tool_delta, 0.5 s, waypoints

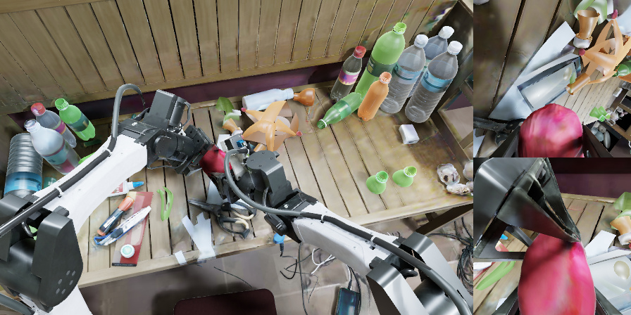R -36 683 352, -64 48 61, 75 21 63, 57. L -73 678 389, 51 81 29, 63 -58 52, 57. Camera 797, 0 87 49, 100 0 0

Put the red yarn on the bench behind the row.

R500500500500499501495 L501500500500501500524
